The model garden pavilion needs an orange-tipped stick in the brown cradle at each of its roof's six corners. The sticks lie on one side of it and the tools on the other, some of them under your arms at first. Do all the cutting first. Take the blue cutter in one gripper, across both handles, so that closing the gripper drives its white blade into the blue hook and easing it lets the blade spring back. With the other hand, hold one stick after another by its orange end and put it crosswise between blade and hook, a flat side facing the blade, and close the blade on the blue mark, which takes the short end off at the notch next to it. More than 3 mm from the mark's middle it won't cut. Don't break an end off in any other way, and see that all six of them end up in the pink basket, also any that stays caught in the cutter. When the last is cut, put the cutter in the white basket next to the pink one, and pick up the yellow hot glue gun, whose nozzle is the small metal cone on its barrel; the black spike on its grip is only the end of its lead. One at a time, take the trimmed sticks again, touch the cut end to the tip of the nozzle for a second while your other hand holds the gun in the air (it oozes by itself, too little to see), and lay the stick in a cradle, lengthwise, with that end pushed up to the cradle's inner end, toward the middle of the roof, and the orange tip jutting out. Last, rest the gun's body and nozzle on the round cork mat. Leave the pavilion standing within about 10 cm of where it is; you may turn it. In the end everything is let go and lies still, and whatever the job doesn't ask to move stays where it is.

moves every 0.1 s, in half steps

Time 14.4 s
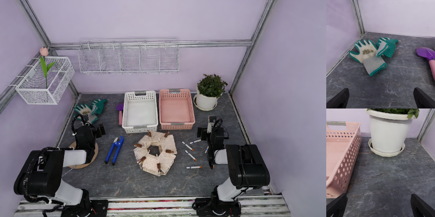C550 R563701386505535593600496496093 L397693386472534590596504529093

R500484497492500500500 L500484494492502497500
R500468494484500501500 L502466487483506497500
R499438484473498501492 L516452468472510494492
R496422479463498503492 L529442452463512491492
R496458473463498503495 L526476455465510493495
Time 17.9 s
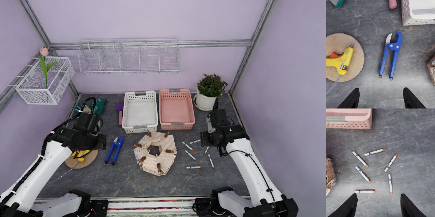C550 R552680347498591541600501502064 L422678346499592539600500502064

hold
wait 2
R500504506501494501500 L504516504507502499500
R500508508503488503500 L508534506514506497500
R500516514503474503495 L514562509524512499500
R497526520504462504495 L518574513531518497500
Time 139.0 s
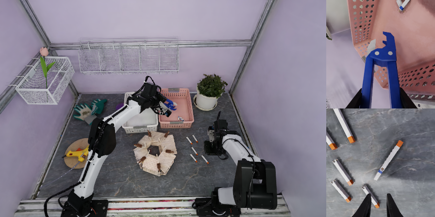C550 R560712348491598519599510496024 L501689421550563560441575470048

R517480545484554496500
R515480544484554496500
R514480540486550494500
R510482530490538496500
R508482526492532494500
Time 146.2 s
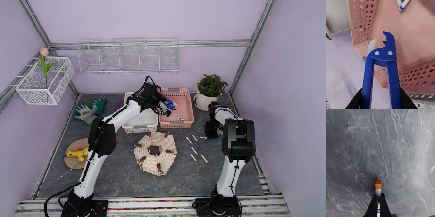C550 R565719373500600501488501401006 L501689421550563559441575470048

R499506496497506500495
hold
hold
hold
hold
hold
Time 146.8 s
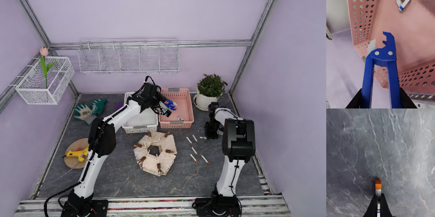C550 R565720373500600500486500401006 L501689421550563559441575470048

hold
hold
hold
hold
R501498499500500500515
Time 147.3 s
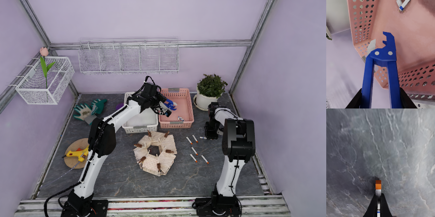C550 R565720373500600500484500401007 L501689421550563559441575470048

R501498499500500500515
R501498501500500500512
hold
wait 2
R501476501
R501454501
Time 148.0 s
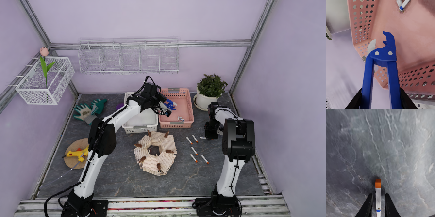C550 R565719373500600499484499401020 L501689421550563559441575470048

R503446500501490501500
R504444496501482501500
R503458492501468504500
R504464493503456509500
R501470496506446511500
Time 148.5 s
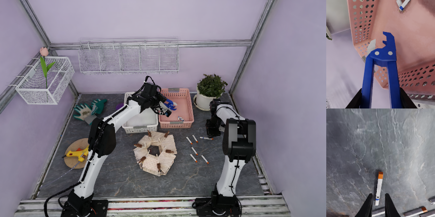C550 R566714373498600497497497400020 L501689421550563559441575470048

R499474499507442513500
R496476501508438514500
R496476504508438514500
R496478504510436516500
R497482503510436516500
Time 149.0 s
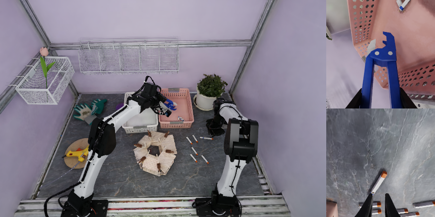C550 R566712372491600497530500405020 L501689421550563559441575470048

R496486499510436516500
R494488500510436516500
R494490503511436514500
R496490504511436514500
R496494504513438516500
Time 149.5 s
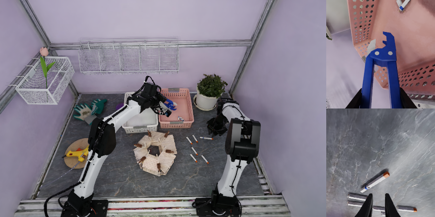C550 R567711372486599497561507421020 L501689421550563559441575470048

R496496501513438516500
R496500501513438516500
R493500501514436517500
R493500504514438517500
R493498504517438517500
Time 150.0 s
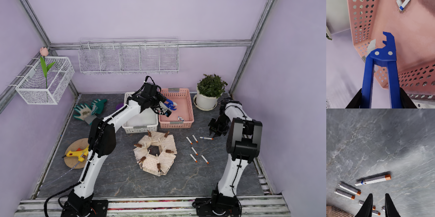C550 R568711372479598497583516447020 L501689421550563559441575470048

R493496504518438519500
R493496504520438517500
R493498504520438517500
R493498504521438519500
R491498506521438519505
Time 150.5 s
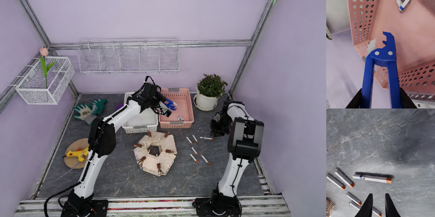C550 R569711371473596497594526479021 L501689421550563559441575470048

R491496506524440519505
R491496506524440519500
R490496504527440519500
R490496504527440519500
R490498504527440519500
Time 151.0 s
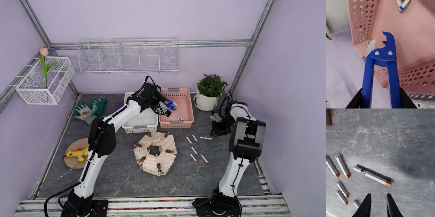C550 R570711371467594498593533515024 L501689421550563559441575470048

R489498503527442519500
R489498503527442519500
R489496503530442519500
R487496504530442519500
R487496504531442520500
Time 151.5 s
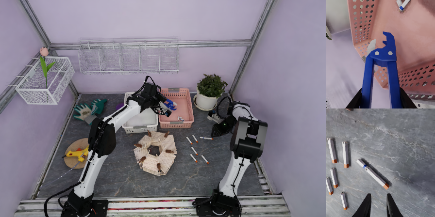C550 R570712372461592499581534548024 L501689421550563559441575470048

R487498504531444520500
R489496503532444519500
R489494503535444519500
R487494504535446519500
R486494503535446519500
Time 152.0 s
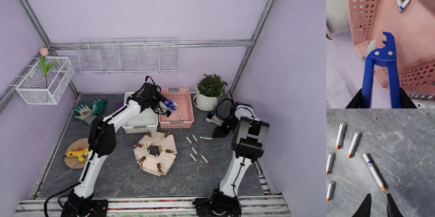C550 R571712372456590502559528576024 L501689421550563559441575470048

R484496501535446519500
R484498501535446519500
R486498500538448519500
R486498500538448519500
R486496500538448519500
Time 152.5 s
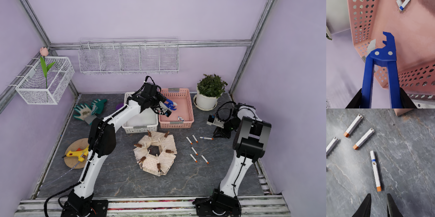C550 R572712373450587504532514594024 L501689421550563559441575470048

R484500498538448519500
R482500498527462516500
R482496498518476513500
R480494497511486511500
R483494497507492513500
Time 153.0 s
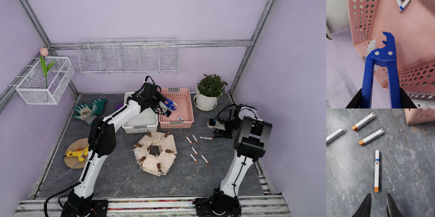C550 R572712373447585505514503599024 L501689421550563559441575470048

R483494497506496511500
R483496497503498511500
R486498494501498510500
R489498494501500507500
R492500494
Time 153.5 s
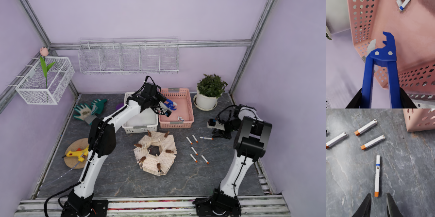C550 R570712373443582506512501599024 L501689421550563559441575470048

R497498497
R501496501
R503496503
R504496501
R503496503
R501496501
R501496501
R501496501
R501496501
R501496501
R501496501
R501496501
R501496501
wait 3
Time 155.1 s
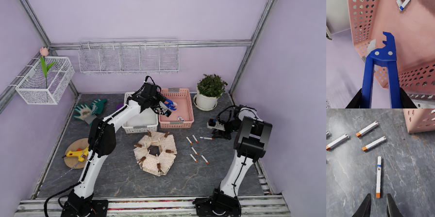C550 R570712372442582506513501599024 L501689421550563559441575470048

hold
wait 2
R499516496499502499500
R497530491499504499500
R497540489
R500544494500506500500
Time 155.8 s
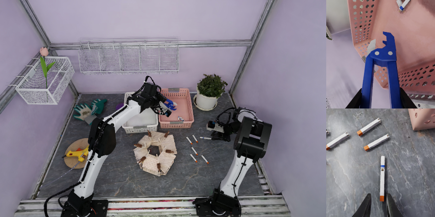C550 R569715371442582506514502599024 L501689421550563559441575470048

R503538503
R503536509
R503528506
R500524503
R499522499
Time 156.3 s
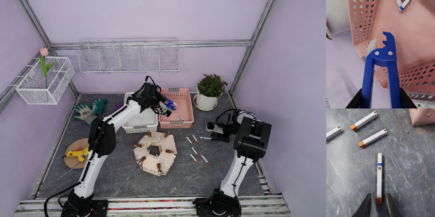C550 R569717372444582509515499599024 L501689421550563559441575470048

R499520496
R497520494494502503500
R497520494494502503500
R497518494494500503500
R499516496494500503476
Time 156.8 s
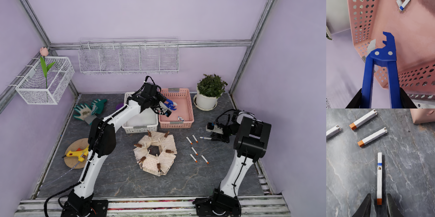C550 R569719372444582509515500599016 L501689421550563559441575470048

R497512497496500501476
R499504499499500501492
R500504500500500500495
R500504500500500500495
R500504500500500500495
R500484500
R500462500
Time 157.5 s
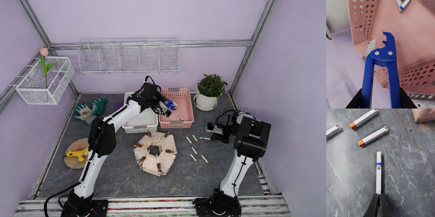C550 R569719371443582508516501599006 L501689421550563559441575470048

R497440503497502500495
R499420507497506500495
R494408520491518503495
R490400527486532506495
R483394534482540507495
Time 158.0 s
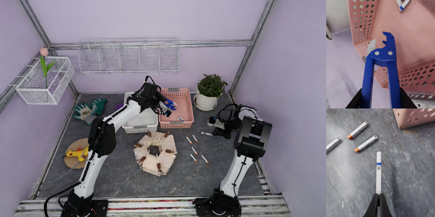C550 R570711375443582509526507596006 L501689421550563559441575470048

R473392538479544510495
R467390538476546513495
R467392538476550515495
R466400537474550517495
R460410534472550517495
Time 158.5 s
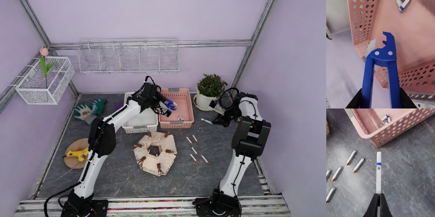C550 R568694385444581516551519584006 L501689421550563559441575470048

R449424534470550518495
R439438535470550518495
R428452532470552518495
R422460535472552517495
R419466538476552515495
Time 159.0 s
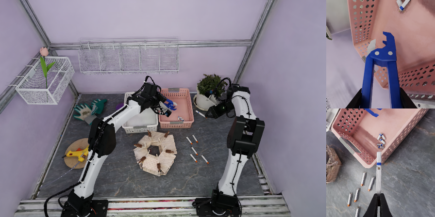C550 R558688390443580516569537562006 L501689421550563559441575470048

R418464542480552514495
R419466540483554511495
R418470536483554511495
R419474529484554510495
R423470531490554507495
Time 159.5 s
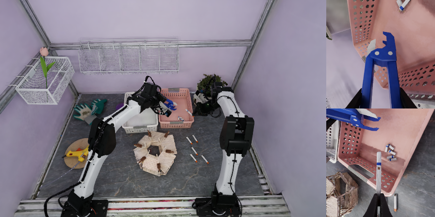C550 R539691394442580515580553526006 L501689421550563560441575470048

R428470529491556506495
R432470531496554504495
R456464529503542503495
R463466531506538503495
R470468532507536501495
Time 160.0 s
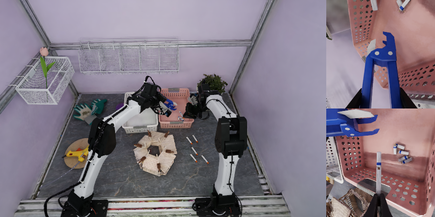C550 R527694395444581518582557499006 L501689421550563560441575470048

R473466527510530501495
R476468527514520500495
R484468530517514500495
R490466532521508499495
R488468531520506497495
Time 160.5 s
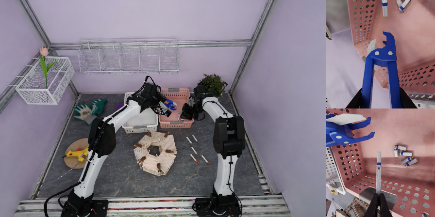C550 R523698397446582522581557485006 L501689421550563560441575470048

R491468525520502497495
R491474523517500497495
R494480523517500497495
R493486524517500497495
R493490524514500497495
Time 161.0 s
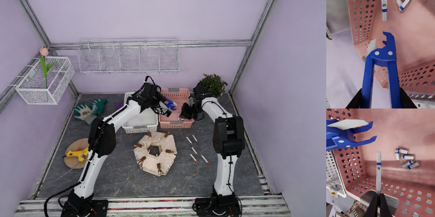C550 R523698398447581524581557485006 L501689421550563560441575470048

R493488521514500497495
R493486521514498497495
R493484518514498497495
R493484518513498496495
R494484517513498496495
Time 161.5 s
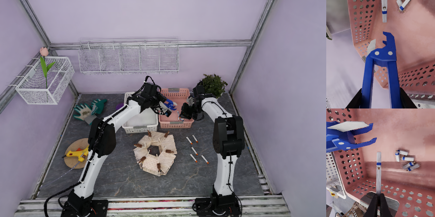C550 R522698399447581525581558486006 L501689421550563560441575470048

R494484517513498496495
R496484516511498497495
R498486513510500499495
R500486511507500499495
R500486506506500500495
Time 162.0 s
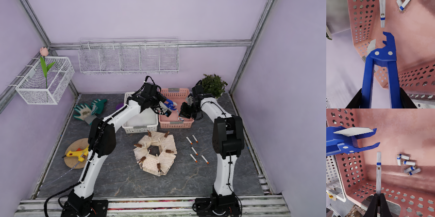C550 R522698400448581527581557488006 L501689421550563560441575470048

R500488503
R499488501
R499488501
R499488501
R499490501
R499490501
R499490501
R499490501
R500490500
R499492499
R499494499
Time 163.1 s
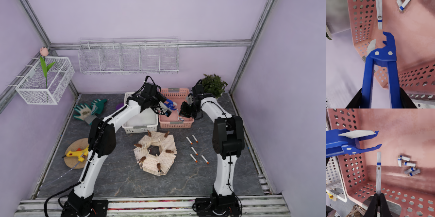C550 R522697401448580529581557489006 L501689421550563560441575470048

hold
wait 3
R500500500 L504498496499502499500
L509498492497506497500
L513500485494510494500
L517500478493512493500
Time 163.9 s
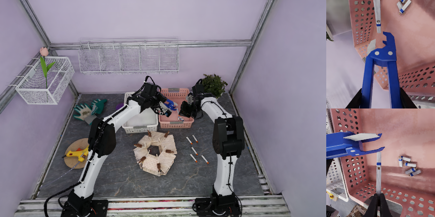C550 R522696401448580529581557489006 L502689420552563558442576471048

L520502475490514493500
L517504472489514494500
L514506475489512494500
L513504476489512494500
L513502476490512493500
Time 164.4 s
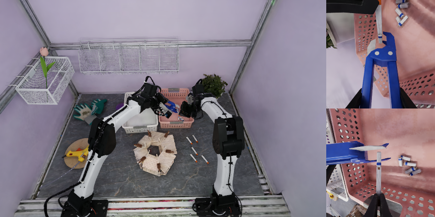C550 R522696401448580529581557489006 L504690417558563551442576471048

L511502477492512494500
L513502479492510494500
L510504479492510497500
L506502483493506499500
L504502487494506497500
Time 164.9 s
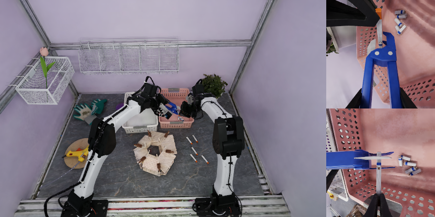C550 R522696401448580529581557489006 L506690415561564547443577471048

L503500492
L503500492
L503500492
L503500492
L501500493
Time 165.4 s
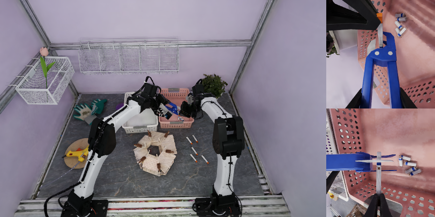C550 R522696401447580529581557489006 L506690414563563546443577471048

L500500494
hold
hold
hold
hold
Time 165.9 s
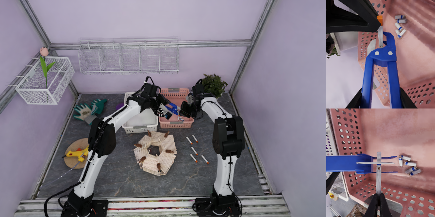C550 R522696401447580529581557489006 L507690414563563545443577471048

hold
hold
L500496500
L499496501
hold
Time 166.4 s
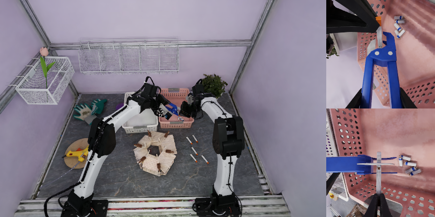C550 R522696401447580529581557489006 L506690413563564545443577471048

hold
hold
hold
L500500500501498501481
L501500501501500501481
L500500503501498501489
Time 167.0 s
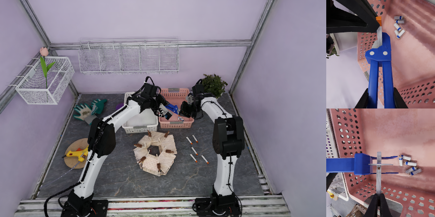C550 R522696401447580528581557489006 L506690413563564544443577471031

hold
hold
L499500504
L499500504500498500516
L500500503500500500516
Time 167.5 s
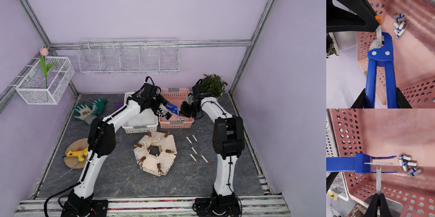C550 R522696401447580528581557489006 L506690413562564545443577471043

L500498503500500500508
hold
hold
hold
hold
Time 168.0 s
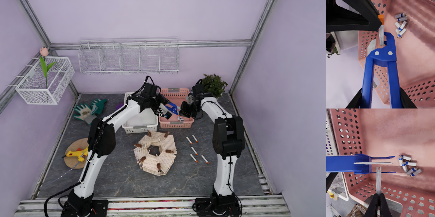C550 R522696401447580528581557489006 L506689414563563545443577471048

L500506500
L500508500
L500508500
L500508500
L501508499
L500506500
L500506500
L500506500
L501506499
L500506500
L500506500
L500506500
L501506499
L500506500
L500506500
L500506500
L500506500
L500506500
L500506500
L501506499
L500506500
L500506500
L500506500
L500504500
L493502513506494503500
L484500527510486507500
L481484544520480506500
L481468558530476504500
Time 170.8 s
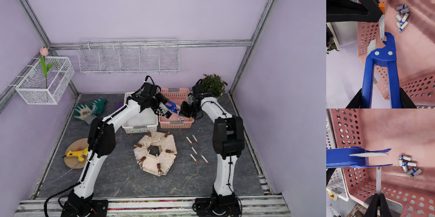C550 R522696401447580528581557489006 L505689416560563549443577471048

L473440561528472495500
L467420558524468485500
L457420545514464475500
L447418538509460469500
L443424525502456465500
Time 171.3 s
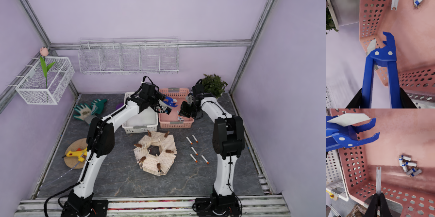C550 R522696401447580528581557489006 L500688424552557564453581466048

L448412518500454458500
L452408511502452453500
L455412508500452452500
L452420508499452450500
L449426511498452452500
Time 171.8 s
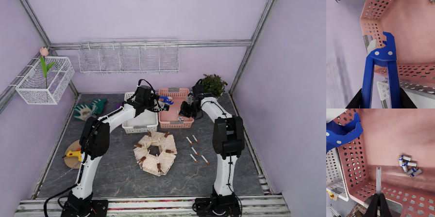C550 R522696401447580528581557489006 L493688423545554571480584449048

L446430511498450452500
L446430511498450452500
L449428508498450452500
L449428508498450452500
L448430507498450452500
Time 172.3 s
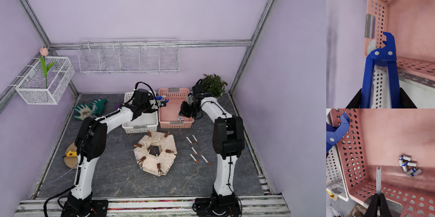C550 R522696401447580529581557489006 L485690423536554576512578439048

L446432508498450452500
L445436507496450453500
L442442507496450456500
L441446505496450456500
L436450507495448458500
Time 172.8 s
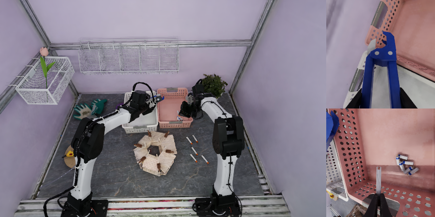C550 R522696401447580529581557489006 L480690422529555578544565438048

L433452507495448458500
L429454505493446459500
L432460502490446459500
L439466498490448459500
L451476495489450460500
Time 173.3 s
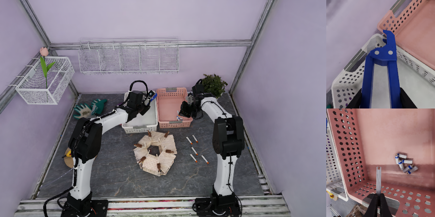C550 R522696401447580529581557489006 L471692423519558579573546449048

L458486491488450459500
L465492493486450460500
L472498494486450460500
L476506496488450462500
L482512498486450463500
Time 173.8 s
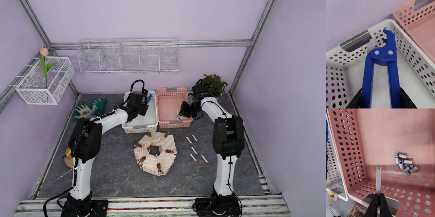C550 R522696401447580529581557489006 L467695422512564576592522468048

L486518503486452463500
L487524504485452465500
L487530504489460472500
L490532504492468480500
L493530507497478489500
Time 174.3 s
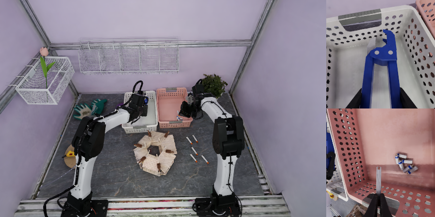C550 R522696401447580529581557489006 L466703422508569572599501487048

L494526508501484496500
L494520511504490499500
L496512513506492500500
L496508510507492501500
L494510508506494503500
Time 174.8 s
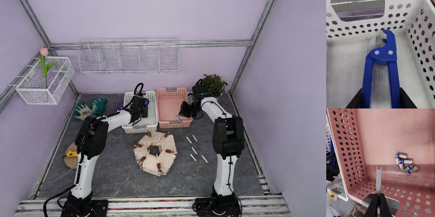C550 R522696401447580529581557489006 L466708422508570571600499490048

L496512507506494503500
L494514506506494503500
L494516506504494504500
L494512506504494504500
L494506506504494504500
